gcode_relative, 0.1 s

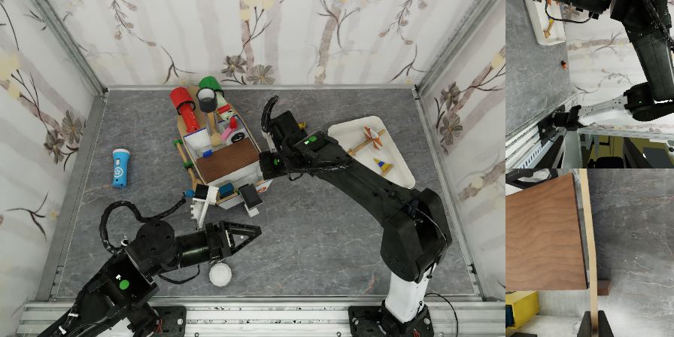R 379 -5 104, 26 37 -89, 32 -90 -29, 7. L 152 39 268, 28 -94 -18, -10 -21 97, 54. Camera 2 36 858, 45 0 -89, 0 -100 0

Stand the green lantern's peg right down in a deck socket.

T1 G91 G1 X-0.3 Y-0.3 Z0.0 A-0.2 B0.0 C0.0 S0.0
T2 G91 G1 X0.0 Y0.0 Z0.0 A0.0 B0.0 C0.0 S54.2
